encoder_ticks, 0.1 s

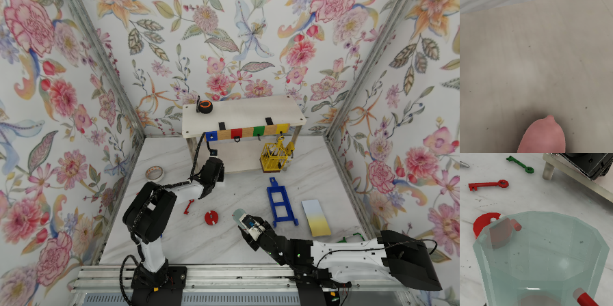R joints 76 65 20 18 34 3, 163 -21 126, 71 59 -39, 69 -69 21, 52. L joints -31 106 58 9 -19 -15, 446 108 89, 81 -9 -58, -11 -99 -1, 57. Camera -110 31 878, 64 1 -77, 0 -100 -1
2918,2785,2273,2248,2431,2077,52,1698,3257,2713,2154,1830,1881,57

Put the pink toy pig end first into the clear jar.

2918,2785,2273,2248,2431,2077,11,1705,3289,2723,2183,1849,1893,57
